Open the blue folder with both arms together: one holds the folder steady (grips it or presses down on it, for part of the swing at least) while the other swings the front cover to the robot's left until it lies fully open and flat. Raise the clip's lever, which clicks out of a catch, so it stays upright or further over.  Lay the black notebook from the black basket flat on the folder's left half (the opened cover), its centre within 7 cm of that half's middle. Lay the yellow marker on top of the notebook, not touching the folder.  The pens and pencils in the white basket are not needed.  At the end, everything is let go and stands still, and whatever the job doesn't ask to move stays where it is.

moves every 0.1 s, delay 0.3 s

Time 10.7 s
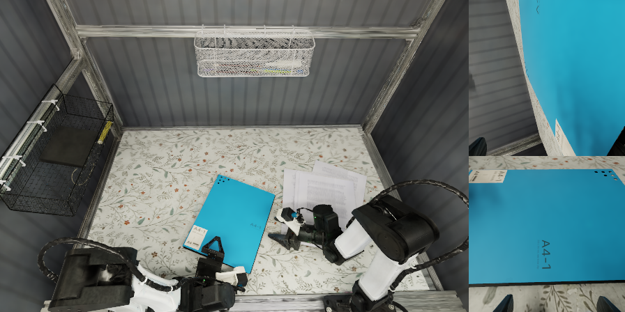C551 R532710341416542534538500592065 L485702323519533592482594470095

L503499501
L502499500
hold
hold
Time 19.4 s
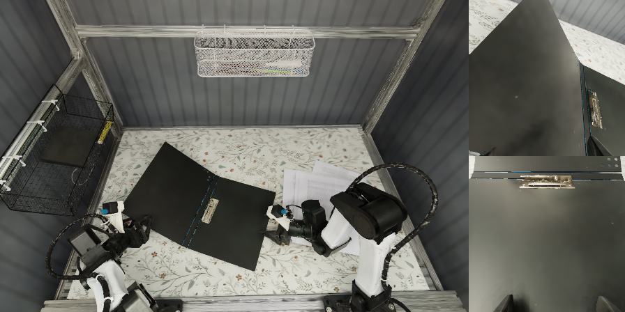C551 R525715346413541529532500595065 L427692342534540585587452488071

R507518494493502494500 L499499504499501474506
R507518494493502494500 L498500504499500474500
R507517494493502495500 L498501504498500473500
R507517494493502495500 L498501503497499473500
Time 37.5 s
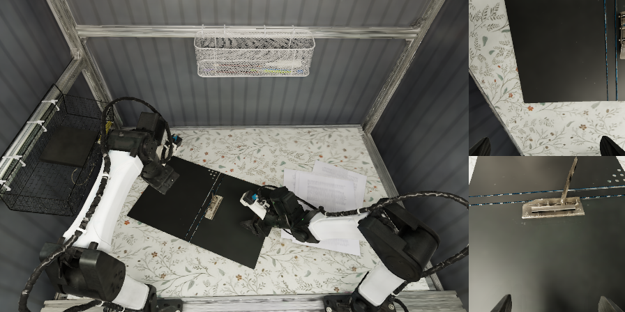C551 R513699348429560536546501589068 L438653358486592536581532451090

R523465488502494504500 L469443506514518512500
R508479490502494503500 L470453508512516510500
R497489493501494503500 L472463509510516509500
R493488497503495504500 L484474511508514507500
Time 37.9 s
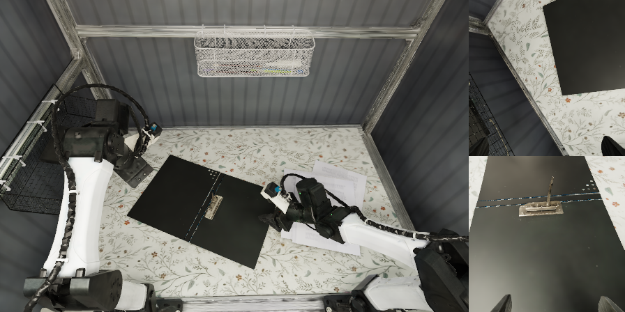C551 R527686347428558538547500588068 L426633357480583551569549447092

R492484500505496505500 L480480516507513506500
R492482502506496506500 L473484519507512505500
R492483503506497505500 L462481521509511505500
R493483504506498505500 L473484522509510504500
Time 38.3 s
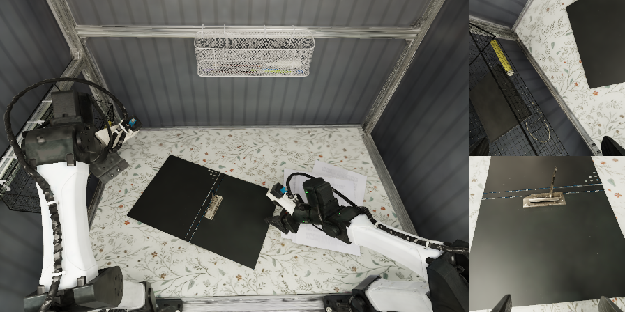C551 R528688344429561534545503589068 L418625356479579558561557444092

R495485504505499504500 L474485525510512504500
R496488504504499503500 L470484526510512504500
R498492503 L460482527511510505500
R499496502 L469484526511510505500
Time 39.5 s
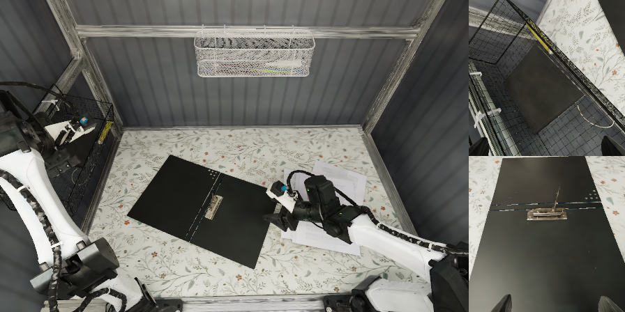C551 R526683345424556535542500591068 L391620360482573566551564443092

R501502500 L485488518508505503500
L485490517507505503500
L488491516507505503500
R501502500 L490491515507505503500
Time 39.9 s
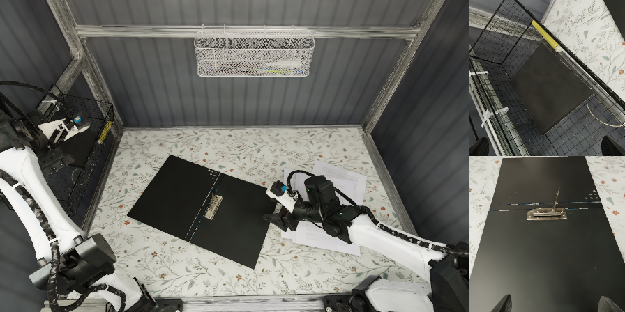C551 R526683345424556535542500591068 L388619361483571568550566444092

L492491515506504503500
L492492515506504502500
L492492515506504502500
L492493514506504502500
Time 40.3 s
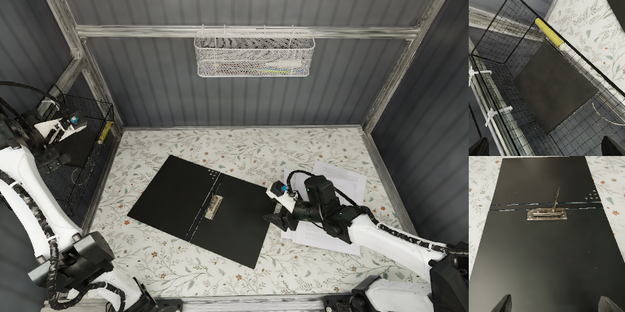C551 R526683345424556535542500591068 L387619361483571569549567444092

L493494512505503502500
L496494508504502502500
L498495505503501502500
L499496502
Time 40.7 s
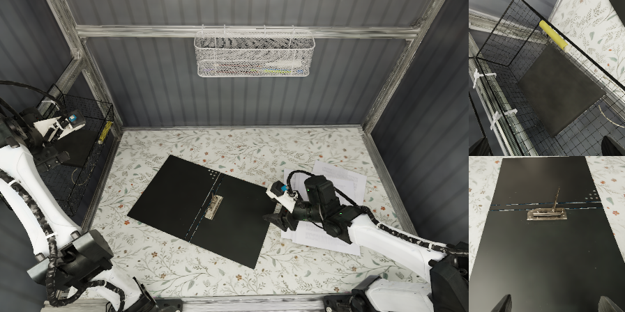C551 R526683345424556535542500591068 L385618364484569571547568444092

hold
hold
hold
hold
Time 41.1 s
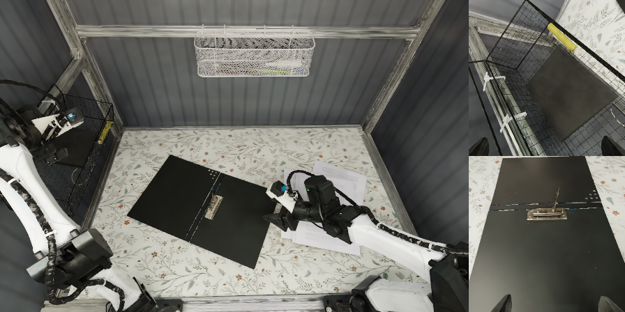C551 R526683345424556535542500591068 L385617365484566573545571446092

L499511499500505503500
L497522499500511505500
L497530498500516508500
L497526499502519511500
L499521501505521513500
L500520501506522514500
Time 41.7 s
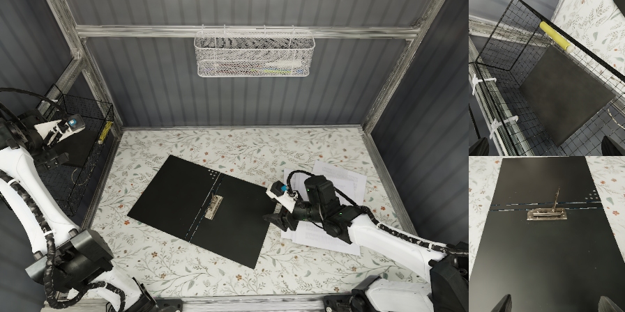C551 R526683345424556535542500591068 L383625365488568572541569441092

L502516501505518512500
L503513502505514510500
L504508503504509507500
L504506501503506504500
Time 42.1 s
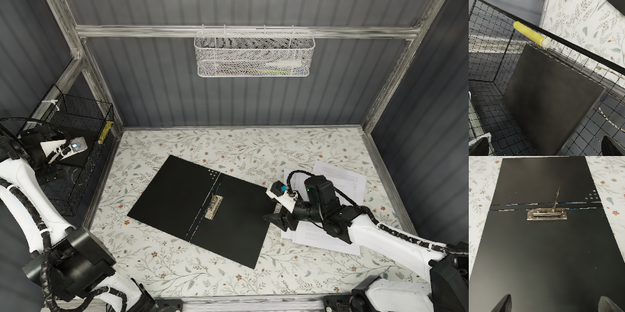C551 R526683345424556535542500591068 L381635364496567575523573436092

L503504501503503502500
L503505501502502501500
L503507501
L503508501
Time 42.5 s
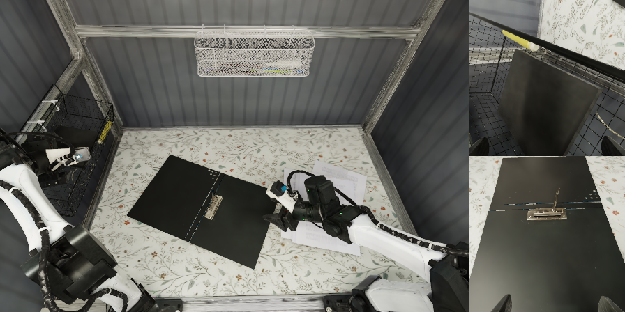C551 R526683345425556534542500591068 L381639366498564577515576437092

L503512504
L503515507498502498500
L505516514496502497500
L506518521495503496500
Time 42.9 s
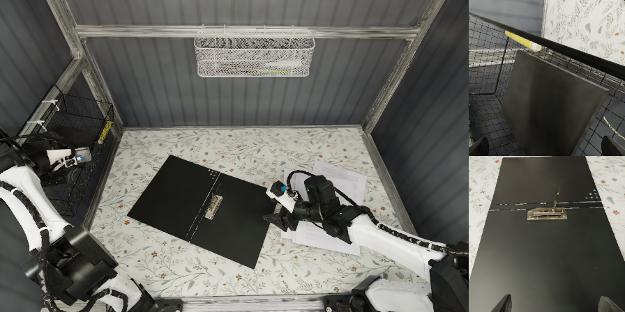C551 R526683345425556534542500591068 L380639367497562579513578439092

L508518527494503496500
L507518527494502495500
L506519526493501495500
L505519525493500495500
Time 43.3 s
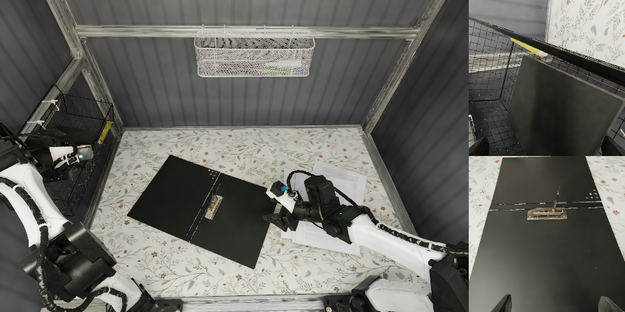C551 R526683345425556534542500591068 L382639373501561579509579440092

L506519525492500495500
L507520525492501495500
L507520524492500495500
L506520523492500495500
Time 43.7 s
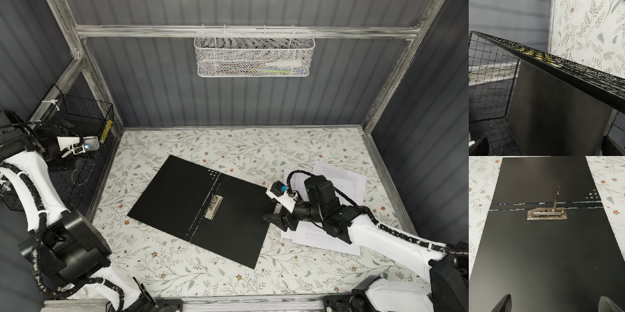C551 R526683345425556534542500591068 L383640382504561579508578438092

L506519520492499495500
L505517520493499496500
L506517519496500497500
L506516518497501497500
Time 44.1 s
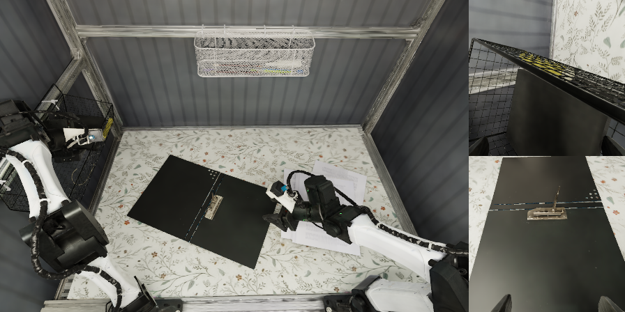C551 R526683345425556534542500591068 L384640387506564576509576436092

L509507521503504499500
L513497525507507500500
L515488529511509501500
L518479532515511502500
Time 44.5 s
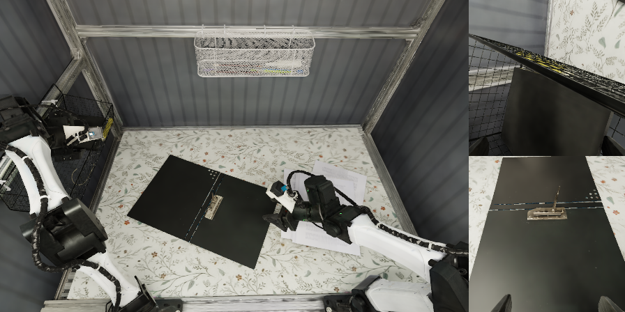C551 R526683345425556534542500591068 L384640388505566575511574433092

L521472534517512502500
L523465537519513503500
L525461537518513502500
L527457537518513502500
L527458537518513502500
L526463536518513503500
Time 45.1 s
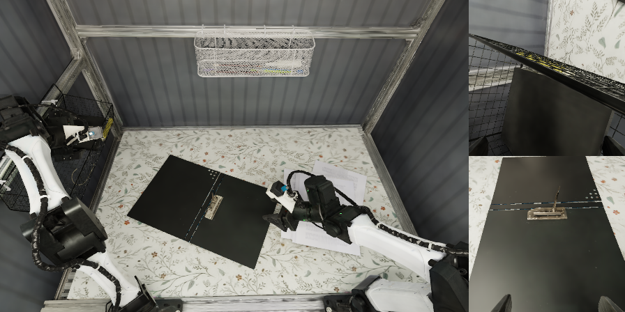C551 R526683345425556534542500591068 L383640388506567574511574433093

L526470536518513502500
L525476536516512501500
L525477536516512501500
L525477536516512501500
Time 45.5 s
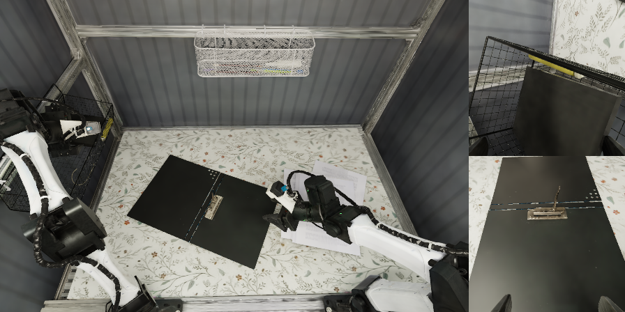C551 R526683345425556534542500591068 L384635388505565575510575434093

L525477536516512501500
L525477536516513501500
L528476537515512500500
L532475538514511500500
L535476538513511499500
L537478538512511499500
L537481538512511498500
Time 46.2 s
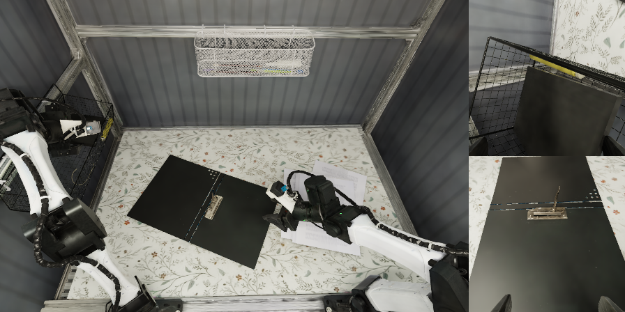C551 R526683345425556534542500591068 L384634388505566575510575434093

L535484537512511498500
L530485537513511499500
L530485537514512498500
L524487532513510499500
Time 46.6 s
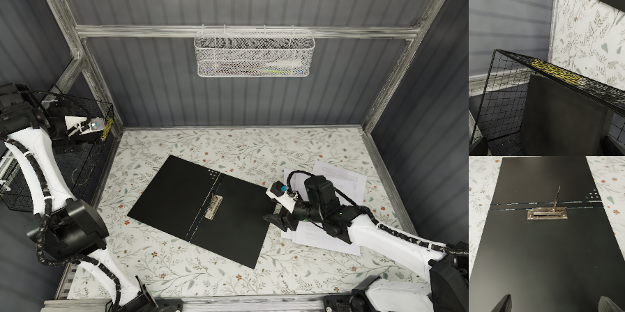C551 R526683345425556534542500591068 L388633388504567574510573433093

L519490528512509499500
L515493524510508499500
L512496519508507499500
L509500514506506498500
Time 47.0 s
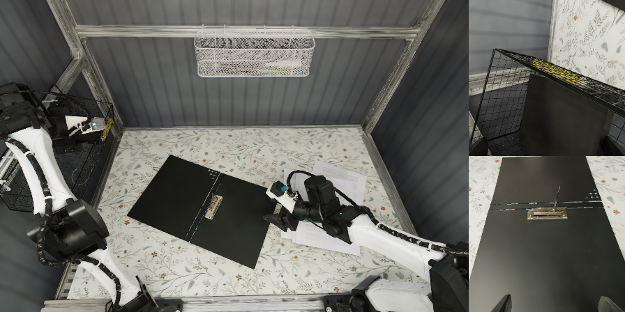C551 R526683345425556534542500591068 L388633388504567574510573433093

L506504508505505498500
L504504502504504498500
L502502496504504498500
L500505490502502498500
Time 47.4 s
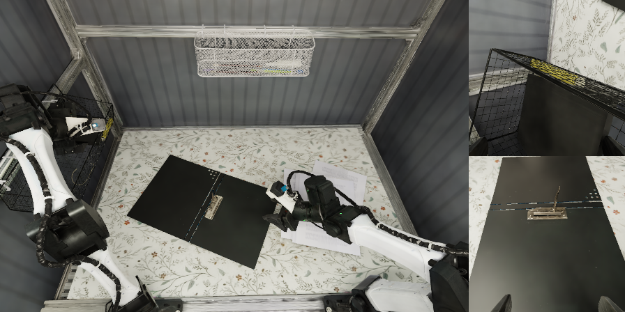C551 R526683345425556534542500591068 L388635388505568573511572432093

L499509486500501497500
L499508486
L501503489501500499500
L503501492503500499500
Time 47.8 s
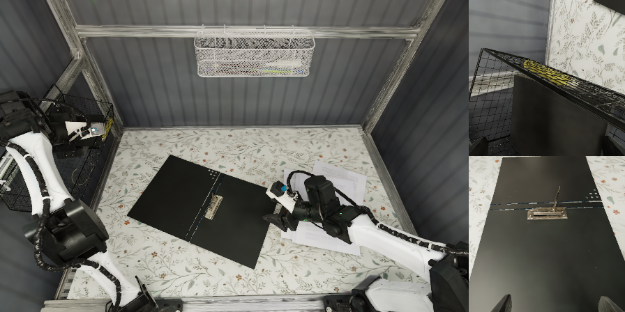C551 R526683345425556534542500591068 L387639387508567574512573432093

L504502494503500499500
L502505494
L501508494501498497500
L501509495500498497500
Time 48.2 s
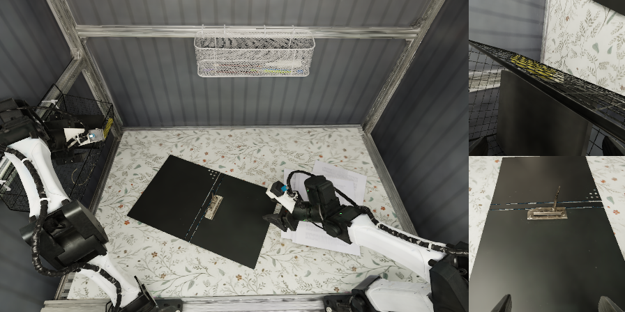C551 R526683345425556534542500591068 L385641385508566575513574434093

L501509495498498497500
L501510501497498497500
L501510505496498497500
L500510506496498497500
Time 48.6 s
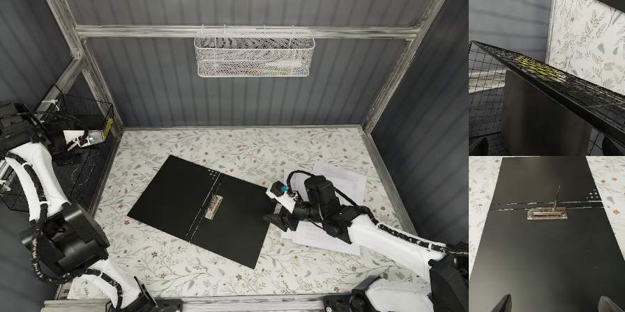C551 R526683345425556534542500591068 L386641385508563577512576437093

L500509509497498497500
L500509509497498497500
L501510510497498497500
L502509511497499498500
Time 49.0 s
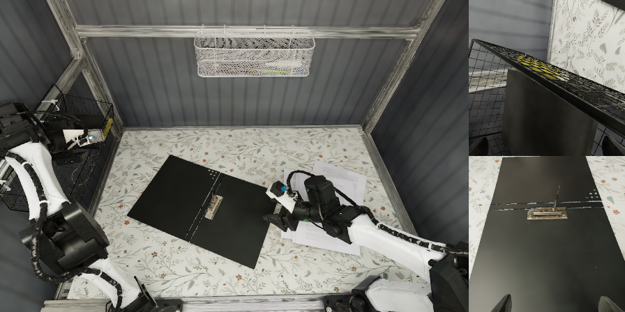C551 R526683345425556534542500591068 L385640386508563578513577437093

L502509511497499498500
L502509511497499498500
L502509511498499498500
L502508511
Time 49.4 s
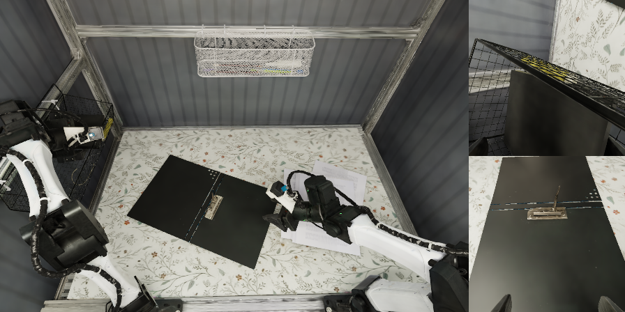C551 R526683345425556534542500591068 L385640388508563578513576437093

L502508511
L502508511
L502508511
L502508511
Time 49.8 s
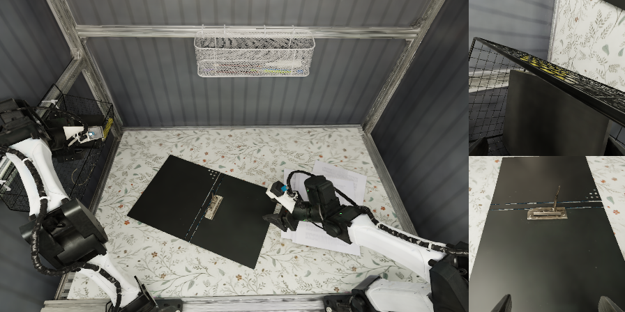C551 R526683345425556534542500591068 L385640388508563577514576436093

L502508510
L502508510
L502508510
L502501509505501500500
L501495508510501500500
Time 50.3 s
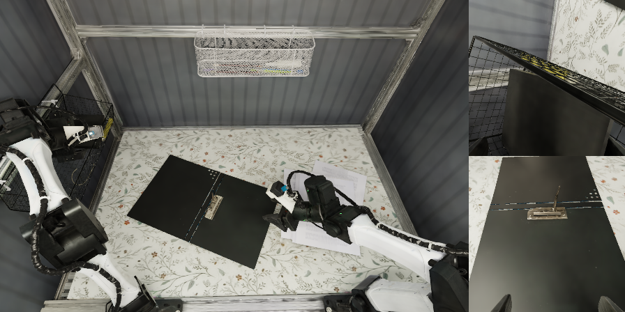C551 R526683345425556534542500591068 L384640388508564577515575436093

L502488507516502503500
L502482506520503505500
L503477507522504510500
L504473507522505514500
L504469509521503518500
L504465511520501522500
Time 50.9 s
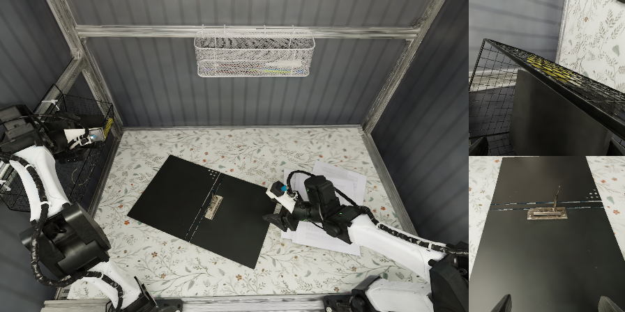C551 R526683345425556534542500591068 L385640388507554584512583446093

L503468514515499524475
L501471514511497523475
L498474512508495520487
L496479505505494515500
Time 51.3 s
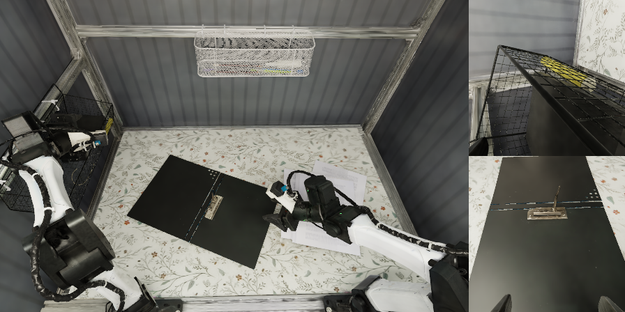C551 R526683345425556534542500591068 L386638391502544590500590456081

L494486501500493512470
L494489500495491511470
L494490500493491510485
L493494498488490509461
